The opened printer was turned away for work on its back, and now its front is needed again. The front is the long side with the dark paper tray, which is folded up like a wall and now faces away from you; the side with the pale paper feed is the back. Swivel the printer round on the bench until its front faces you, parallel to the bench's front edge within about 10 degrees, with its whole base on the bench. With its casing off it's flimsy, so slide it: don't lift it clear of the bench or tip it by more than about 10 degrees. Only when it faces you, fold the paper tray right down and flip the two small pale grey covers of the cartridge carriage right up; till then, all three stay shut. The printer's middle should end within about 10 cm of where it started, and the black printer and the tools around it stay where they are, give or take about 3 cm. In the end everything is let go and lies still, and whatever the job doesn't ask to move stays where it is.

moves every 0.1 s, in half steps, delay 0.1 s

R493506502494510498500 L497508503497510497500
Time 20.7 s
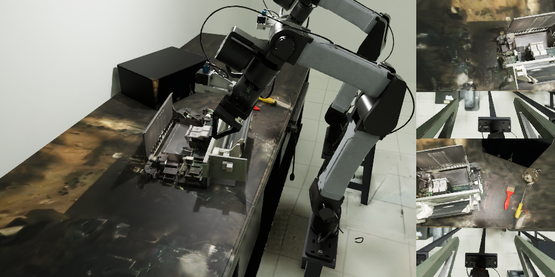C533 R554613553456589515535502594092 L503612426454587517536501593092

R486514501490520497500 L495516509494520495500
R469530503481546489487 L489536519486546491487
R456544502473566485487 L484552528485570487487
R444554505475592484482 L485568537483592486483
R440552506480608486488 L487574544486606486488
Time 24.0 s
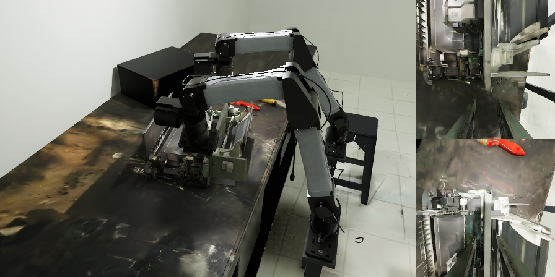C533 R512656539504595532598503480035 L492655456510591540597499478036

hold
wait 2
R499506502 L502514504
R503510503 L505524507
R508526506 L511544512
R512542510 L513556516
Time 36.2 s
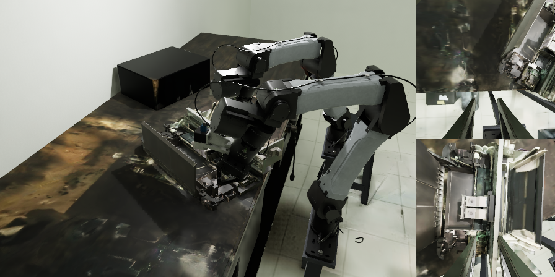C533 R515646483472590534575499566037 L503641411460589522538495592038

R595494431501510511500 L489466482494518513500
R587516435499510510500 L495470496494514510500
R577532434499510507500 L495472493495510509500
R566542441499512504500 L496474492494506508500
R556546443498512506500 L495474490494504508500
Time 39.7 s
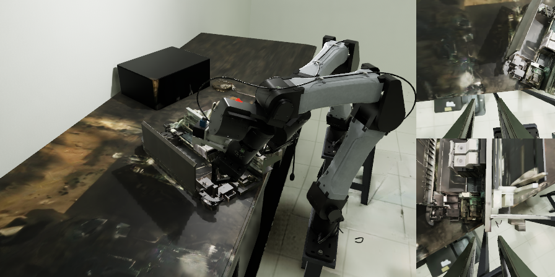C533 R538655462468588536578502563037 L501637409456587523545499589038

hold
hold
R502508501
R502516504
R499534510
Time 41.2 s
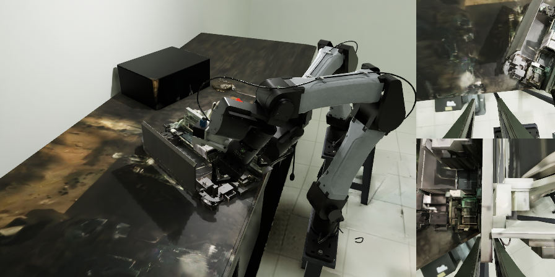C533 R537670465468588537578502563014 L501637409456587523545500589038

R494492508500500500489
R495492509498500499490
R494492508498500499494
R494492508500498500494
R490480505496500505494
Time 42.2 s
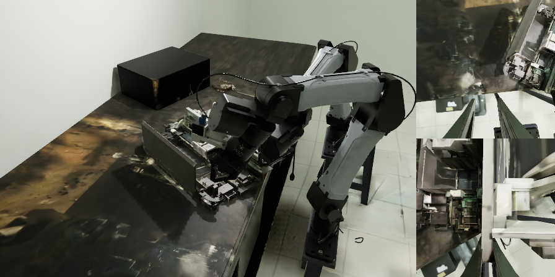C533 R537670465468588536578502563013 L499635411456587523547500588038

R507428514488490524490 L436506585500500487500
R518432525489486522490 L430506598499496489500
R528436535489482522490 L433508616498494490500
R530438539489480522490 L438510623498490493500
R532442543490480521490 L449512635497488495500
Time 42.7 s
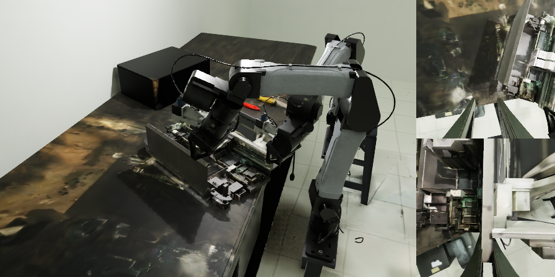C533 R546670470464588532570502571013 L487634435463589525553498585038

R529444546490480521490 L456514641497488495500
R525446548490480521490 L470518653497488497500
R524450552490480521490 L479524658498486499500
R521450552491482523490 L498528666500486500500
R519454555492482522490 L508530670502486501500
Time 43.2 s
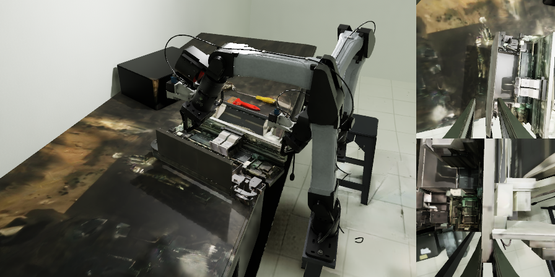C533 R559670480461589525558503582014 L483635470465590526555497584038

R513454553493484523490 L529532674502486504500
R510456550493484523490 L540534675503486505500
R496456539493488523490 L548542666505486504500
R487454528493494523490 L544548655505486504500
R480462517494498519490 L526560630502486504500
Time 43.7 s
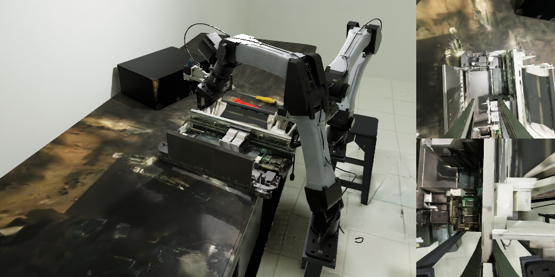C533 R567670490458589519547503588014 L494640508463588530556495583038

R480468512496500517490 L511568611500486503500
R481478510497500513490 L496572588497488503500
R487486512499500510490 L491574576496490502500
R491494514500500506490 L492564556496492502500
R496504517503498503490 L496554541496494502500
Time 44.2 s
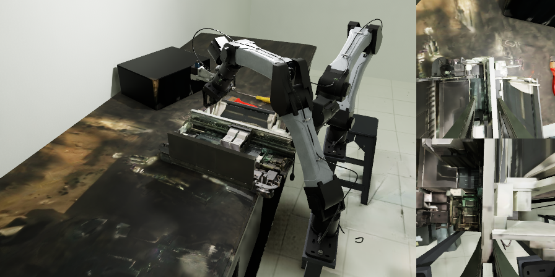C533 R567670490458589519546503588014 L496650527462588530553494585038

R496504517 L498536524496494502500
R496502517 L497526513497496503500
R496502517 L498524506
R494502516 L499526504496498502500
R494502516 L500526503494498500500
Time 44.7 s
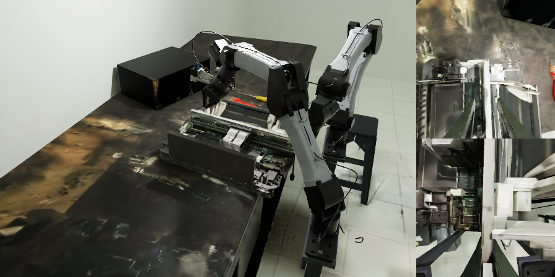C533 R567670490458589519546503589014 L496652529461587530552494585038

R496502517 L500528503493498502500
R494502516 L500526503493498502500
R494502516 L500526503494498500500
R496504517 L500528503494498500500
R496502517 L500528503494498500500
R496502517 L500528503494498500500
R494502516 L500528503494498500500
R494502516 L500528503494498500500
R494502516 L502534504494500500500
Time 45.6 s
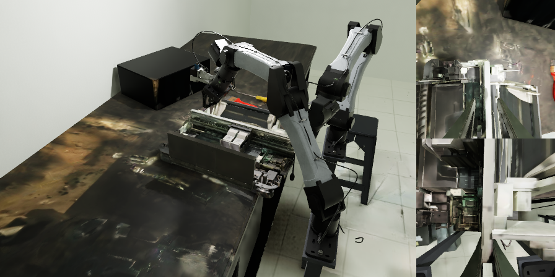C533 R567670490458589519546503589014 L496652529460587529551494586038

R496502517 L503540505
R494502516 L509554502494502498500
R494502516 L508568499494502498500
R494502516 L504572498493502496500
R494502516 L500568500494502498500
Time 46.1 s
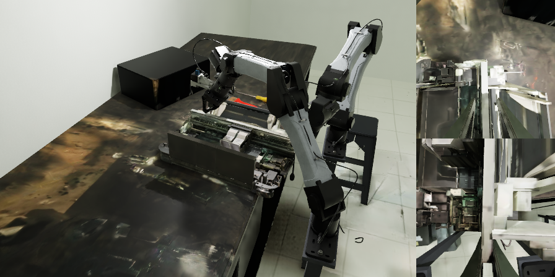C533 R567670490458589519546503589014 L496660532460587530551495586038

R496502517 L492564504496502499500
R496502517 L490570502493502496500
R494502516 L491566498490502497500
R494502516 L491554495493502496500
R494502516 L491530495496502499491
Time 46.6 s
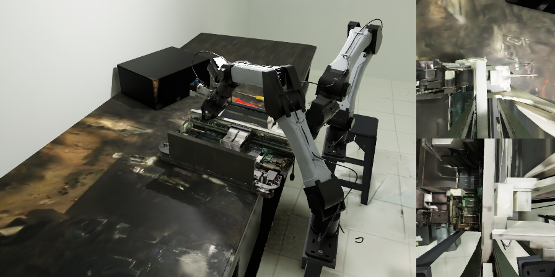C533 R567670490458589519546503589014 L494670534460587529551495586038

R494502516 L494516492496502499491
R494502516 L495516490496502499482
R494502516 L495516490496502499482
R494502516 L496516492497504497485
R494502516 L503516497497504497489
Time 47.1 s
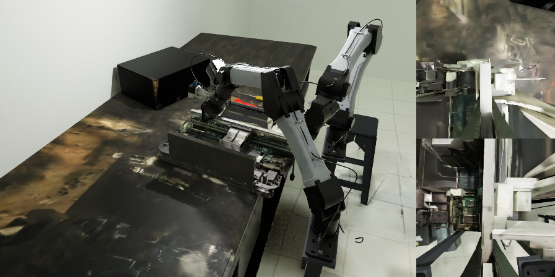C533 R567670490458589519546503589014 L493670533458587528550497586012

R494502516 L506516500498506496490
R496502517 L506516500498506496495
R494502516 L506516500498506496495
R494502516 L506516500498506496495
R494502516 L506516500498506496490
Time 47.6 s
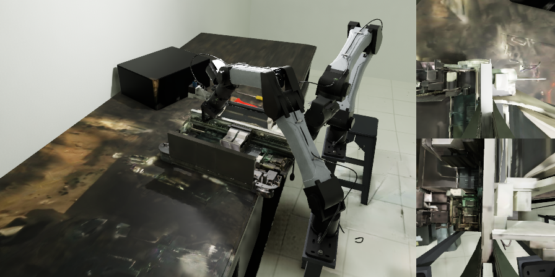C533 R567670490458589519546503589014 L493670533458587528550497586012

R494502516 L506516500498506496490
R494502516 L506516500498506496490
R494502516 L506516500498506496490
R494502516 L506516500498506496490
R496502517 L506516500498506496490
R494502516 L506516500498506496490
R494502516 L506516500498506496490
R494502516 L506516500498506496490
R494502516 L506516500498506496490
R494502516 L506516500498506496490
R494502516 L506516500498506496490
R490490505499502507490 L486492491499502502490
R485478496497504513490 L470468483502498507490
R480468493493506518490 L454450477502496513490
R471458491491508523490 L442434469504492517490
R467452493491508526490 L436426464504490519490
R464448493490508528490 L427418459503488521490
R465448494490506528490 L425418455503486521490
R467448498491504526490 L422418453503484521490
R466446503491500526490 L420418448503480521490
R468446507491496526490 L417418443502476520490
R470446511489492525490 L414418438502472520490
R467446511489490525490 L414420435500470521490
R467446511489488525490 L417420437502472523490
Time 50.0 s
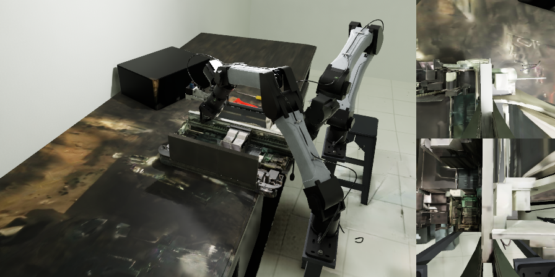C533 R567670493457589517541502591013 L490670530459588525544496589012

R467446511488488524490 L420420440502470523490
R466444513488488524490 L421422438499470523490
R464444512488488524490 L422422437499470523490
R463442510488490524490 L425424437499470523490
R463442510488490524490 L428424439499470523490
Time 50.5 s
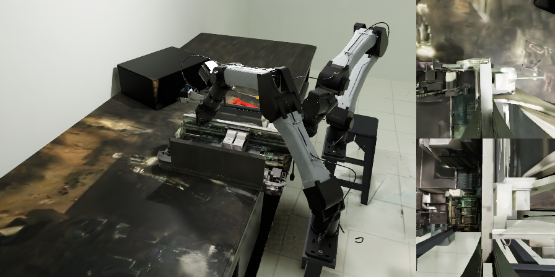C533 R567669497456589513531501595013 L486670525457588520535496594012

R463442510486490525490 L430426438498470521490
R461442512486490525490 L431426436498470521490
R461442512486490525490 L431426439498472521490
R460442510486488525490 L432426438498472521490
R457442511486488525490 L435428437498472521490
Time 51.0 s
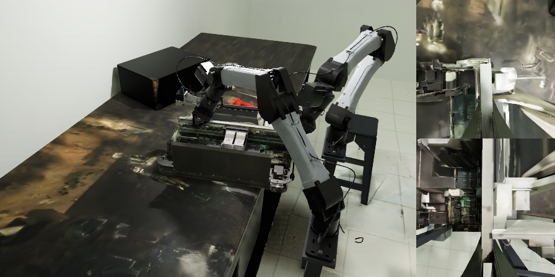C533 R567669502456589509520501598013 L483670521456589515524496597012

R457440511486488525490 L438428437498472521490
R457440511486488525490 L441430437496472520490
R457440511486488525490 L444430437496472520490
R456440512488488527490 L445430438496472520490
R454440511488488527490 L445432438496474520490
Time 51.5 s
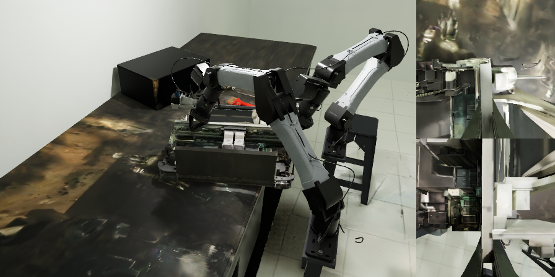C533 R565669507457590504510500600013 L480670516455589510513496599012

R453440512489488525490 L448432438497474519490
R453438512491486526490 L451434437496474517490
R453438512491486526490 L452436436496474517490
R450438513491486526490 L454434437496474517490
R449436514492484528490 L454436437494474516490
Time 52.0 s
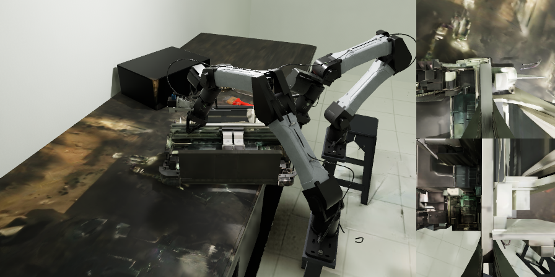C533 R563669511458591500499500600013 L478670512455589505503496600012

R446436514492484528490 L455436436494474516490
R444436513494484526490 L456438437494474516490
R443434515494484526490 L456438437494476516490
R442432513495482527490 L458438435494476516490
R439430516495482527490 L458438435494474516490
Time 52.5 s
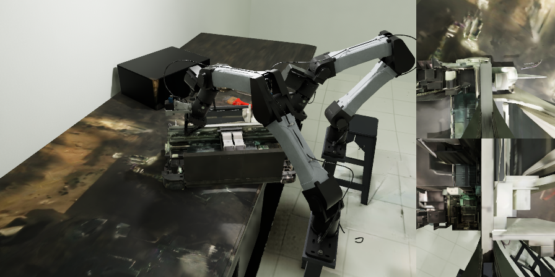C533 R561670516459591496489500599013 L476670508456590501492496600012

R438432518495482527490 L459440434494474516490
R435432518498482527490 L460440432494474516490
R434432520498482527490 L462442434496474515490
R434432523498482527490 L463442432494474513490
R434432523500482528490 L466444435494474513490
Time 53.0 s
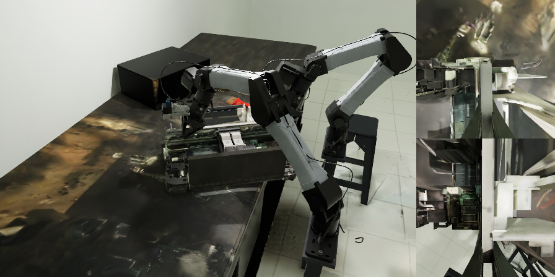C533 R558670520461592492479500598013 L474670503457590496482495598012

R432432524500482528490 L468444436494476513490
R434432523500484528490 L468444439496478515490
R432432521500484528490 L469444440494478513490
R436432517500486528490 L474446444494480513490
R439432516500488528490 L474444447494482513490
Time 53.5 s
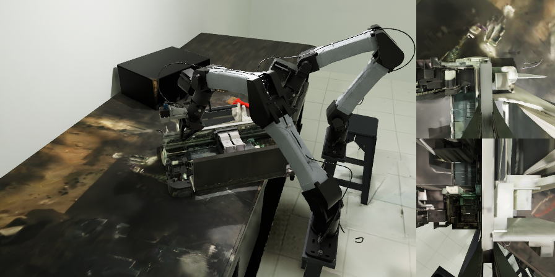C533 R555670524463592489470500595013 L473670499458591493473495596012

R442432513498490530490 L475446452494486513490
R444432510498492530490 L477446457494486513490
R454444505496494526490 L480454465495490512490
R462454505498494521490 L484464473497492510490
R471466504497494516490 L490474481496494507490
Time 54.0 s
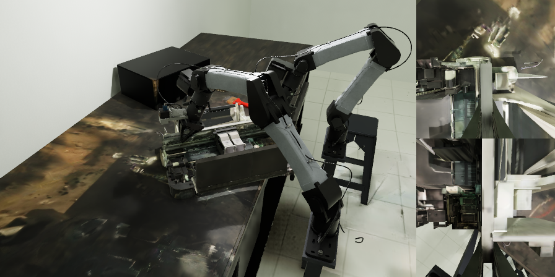C533 R554670525464592488468500595013 L473670498459591491471495595012

R477478502497494510490 L495486488499494504490
R486490501496494505490 L500496494500496503490
R494502500496494502490 L503508500500496500490
R494498500497494503490 L502508494
R494498500497494503490 L502506494
R494498500497494503490 L502506494
R493496502497494503490 L502506494
R493496502497494503490 L502508494
R492496501497494503490 L502506494
R492496501497494503490 L502506494
R493498499497494503490 L502506494
R493496499497494503490 L502506494
R493498502497494503490 L502506494
R493498502497494503490 L502506494
R493496499497494503490 L502506494
R493496499497494503490 L502506494
R486484501495498509490 L496494489496498502490
R480472502496502515490 L489482482495502506490
R471460504496502520490 L485468474494500508490
R462450505493502523490 L480458465491498511490
R458444506494502526490 L479452463491498514490
R454438508494502529490 L477446459491498514490
R451438511495500527490 L477446457491496514490
R450438513495498527490 L478448455491494514490
R448438519497494529490 L478448452491490514490
R445438522497492529490 L479448448491488511490
R441438526498488527490 L480448444491484511490
R438438526498486527490 L479450441491484511490
R434438528498484527490 L479450441492482509490
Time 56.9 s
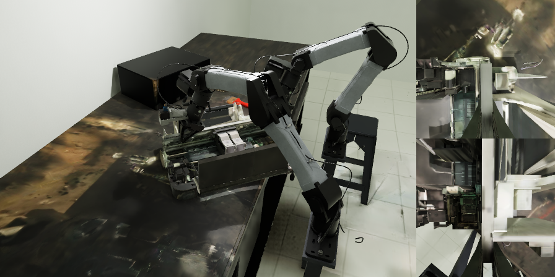C533 R553670527465592486463500593013 L473670497459591489465495594012

R434438528498484527490 L481450439491482508490
R433438527498484530490 L482452438491482508490
R431438526497484529490 L482452440494482508490
R431438526497484529490 L482452440492482506490
R428438526498482530490 L485454440492482506490
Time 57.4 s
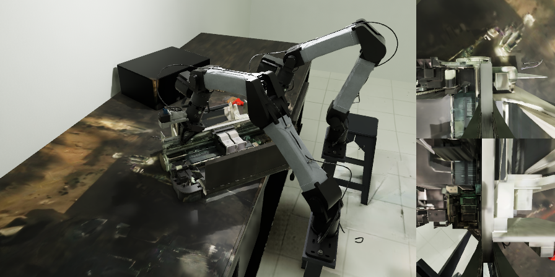C533 R549670532467593483453500588013 L473670493461591485456495590012

R428436526498484530490 L485454443494484508490
R427436525497484531490 L485454443494484508490
R426436526497482531490 L488456443493484505490
R423434526497482531490 L491456440493482505490
R423434526497482531490 L491456443495484503490
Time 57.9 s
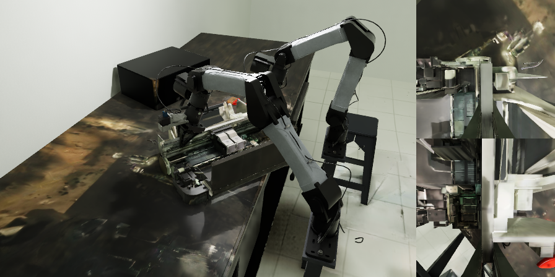C533 R545670536469593480445500584013 L472670490463591482447495585012

R424434525497482531490 L492458444495484503490
R422432523497482531490 L496458446495484503490
R421432525497482531490 L496458446497484503490
R421432525497482531490 L497460448497484503490
R421430522497482534490 L499460449499486502490
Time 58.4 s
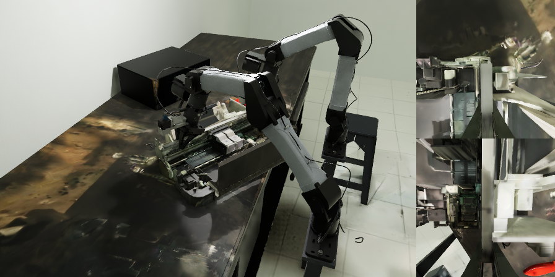C533 R539670539472593477437500577013 L472670487464591479439494579012

R421430522497482534490 L503462450497486500490
R421428522497482534490 L506464450498484499490
R417428524497482534490 L506466450498484499490
R417426524497480534490 L509466452500484497490
R417424521499480536490 L510468454500484497490
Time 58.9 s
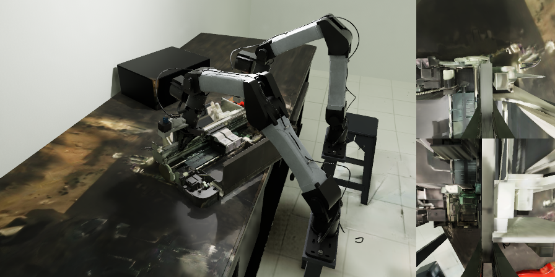C533 R534669543475593475430500571013 L471670484465591477432492573012

R417424521499482536490 L512470455501486496490
R417422521497482537490 L513472456501486496490
R415420520497482537490 L515474458501486493490
R414420519497482537490 L515474460501486493490
R412418520499482538490 L517476462502486494490
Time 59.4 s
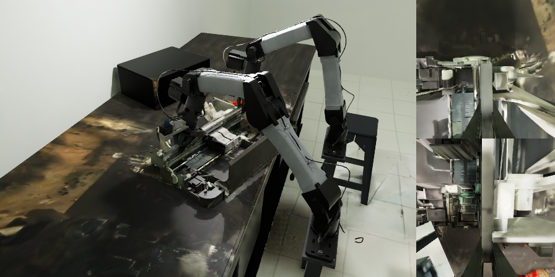C533 R527669546477594473423499563013 L471670481466591475425490565012

R411416519499482538490 L517478465502488494490
R411416519499482538490 L518478466504488493490
R408414519498482540490 L520480467504488493490
R408412519499482541490 L520480470504488493490
R408410516499482541490 L522482471505488491490
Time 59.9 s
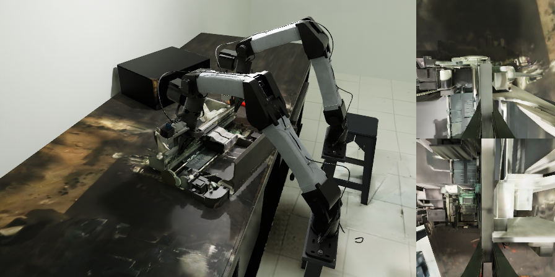C533 R520669549480594471417499555013 L471670478467591474419487558012

R406408518501484543490 L522484474505488491490
R406406515501484543490 L522484474505488491490
R406404515499484544490 L523484475506488490490
R406402515499484544490 L524484478506490490490
R407400513499484544490 L525484482506490490490
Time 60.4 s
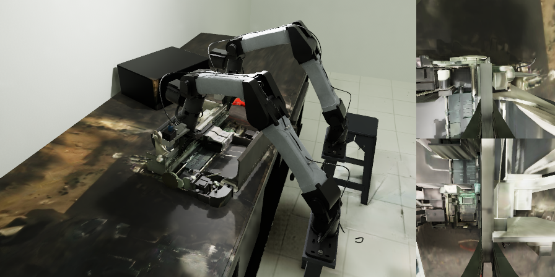C533 R513669551482594470412498547013 L471670476468591473414484549012

R412402512499486544490 L527484484506492490490
R416402510499488544490 L527484486506494490490
R424402509498490543490 L526482488506496490490
R428402507498492543490 L524482487506498490490
R435402505498494543490 L523482488506500490490
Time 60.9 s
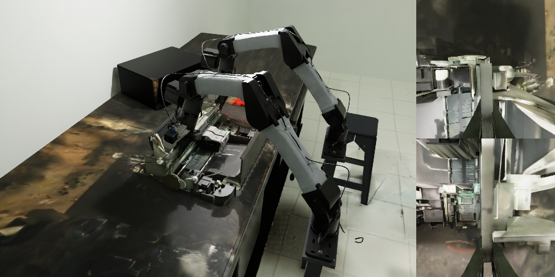C533 R506669553482594469408496540012 L470670475468591472411482542012

R439402504496496541490 L525482489505502488490
R446418502495498537490 L520486488505502488490
R456434499494500532490 L515490489505504488490
R463452497494500526490 L512494489505506488490
R470470493493502520490 L508498491506506490490
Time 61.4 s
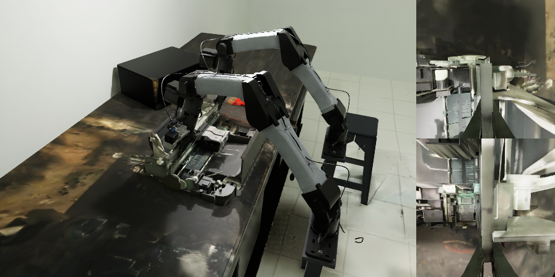C533 R506669553482594469408495539012 L470670475468591472411481541012

R477486491493504515490 L505502488506508490490
R485504490492504509490 L500508487506508490490
R485504493492506509490 L503508487505508488490
R485502493492504509490 L504506485503508487490
R485502493491504508490 L504506485503508487490
R485504493491504508490 L504506485503508487490
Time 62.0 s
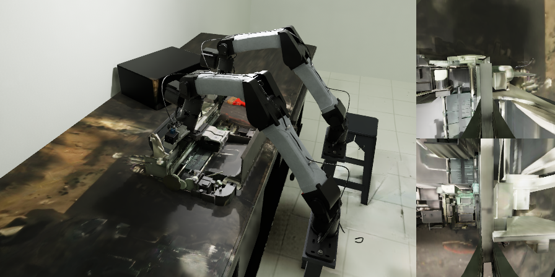C533 R506669553481593470408494540012 L470670475468591473411481541012

R485502493491504508490 L504506485503508487490
R485502493492504506490 L504506485503508487490
R485504493492504506490 L504506485503508487490
R485502493491504508490 L503506487503508487490
R485502493491504508490 L503506487502508488490
R485502493492504506490 L502506488501506490490
R485502493492504506490 L503506487499506492490
R485502493491504508490 L500506487501506493490
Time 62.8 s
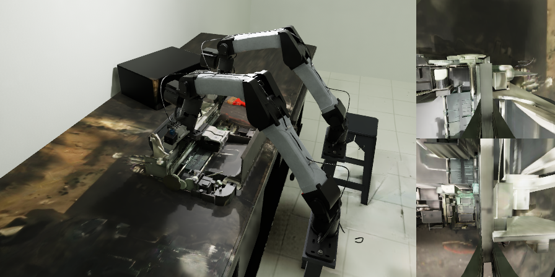C533 R506669553481593470409494540012 L470670475469592475411481541012

R485502493491504508490 L502506488499506492490
R485502493492504506490 L503506487499506492490
R485502493492504506490 L500506487498506493490
R485502493492504506490 L500506487498506493490
R490502494493502505514 L501504490500504494514
R491502495496502505500 L501504493
R496500499497500503517 L500500497498502499517
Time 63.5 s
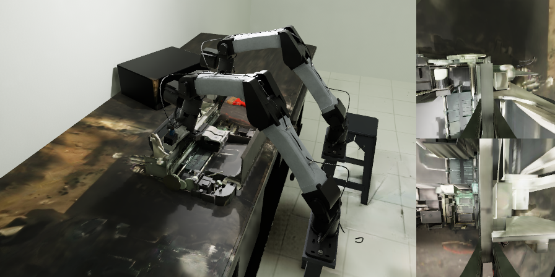C533 R505670553479593471409492540024 L471671474472593476410483541025

R505496497497500497507 L499490510499502504507
R506482500497498497510 L502476520499502504510
R502468504497498500507 L499462523499502504507
R494440513498498509500 L496434533502502510500
R492418519498498514500 L498420543504502514500
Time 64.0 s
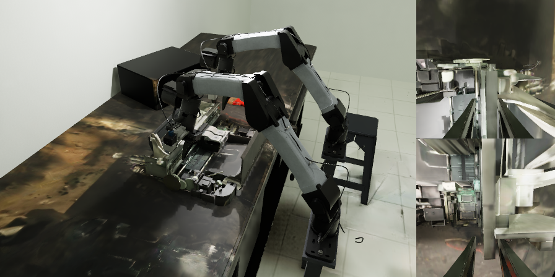C533 R507668554484595472409496541037 L471667473473593475410485540037

R492404512500502518500 L502412541507504516500
R493402505502504520500 L500412537509504521500
R502410470499522510496 L502420523507510519500
R504404443499540504500 L501418514507516519500
R518412405496566492490 L508418506506526515500
